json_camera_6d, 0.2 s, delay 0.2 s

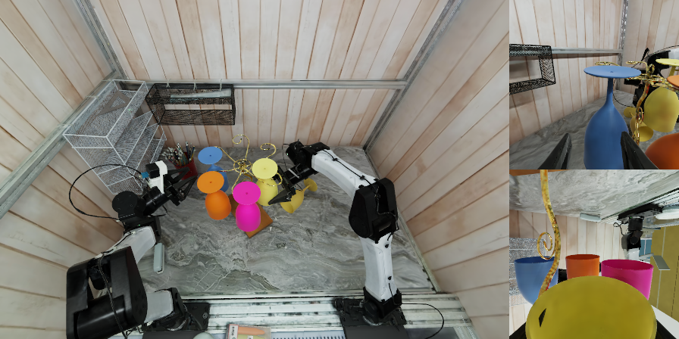R 39 80 704, -86 51 -1, 43 71 -57, 80. L -209 15 647, 74 -59 32, 67 56 -49, 47. Camera 801, 0 -63 -77
{"right": {"position": [0.039, 0.080, 0.704], "rotation": [0.282, 0.490, 0.825, 0.427, 0.706, -0.566], "gripper": 0.080}, "left": {"position": [-0.209, 0.015, 0.647], "rotation": [-0.112, -0.575, -0.810, 0.665, 0.562, -0.491], "gripper": 0.047}}

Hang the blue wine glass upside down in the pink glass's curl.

{"right": {"position": [0.047, 0.072, 0.713], "rotation": [0.319, 0.469, 0.824, 0.405, 0.718, -0.565], "gripper": 0.075}, "left": {"position": [-0.198, 0.007, 0.641], "rotation": [-0.137, -0.563, -0.815, 0.600, 0.608, -0.520], "gripper": 0.042}}
